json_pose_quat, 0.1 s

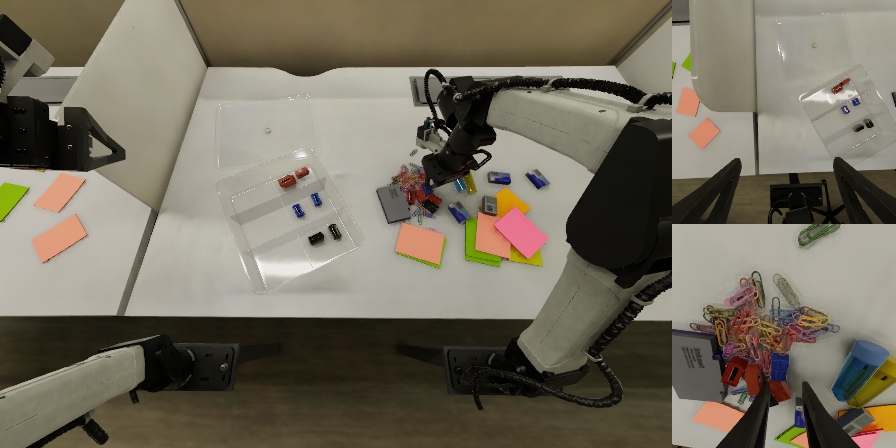R 402 -231 38, 3 2 -100, 39 -92 0, 33. L 275 348 296, 46 -2 -89, -3 -100 1, 94. Camera 57 5 554, 41 1 -91, 1 -100 -1
{"right": {"position": [0.402, -0.231, 0.038], "rotation": [0.005, -0.980, -0.200, -0.016], "gripper": 0.033}, "left": {"position": [0.275, 0.348, 0.296], "rotation": [0.008, 0.972, -0.011, 0.236], "gripper": 0.094}}

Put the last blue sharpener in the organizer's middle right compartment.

{"right": {"position": [0.399, -0.230, 0.037], "rotation": [0.006, -0.979, -0.202, -0.012], "gripper": 0.032}}
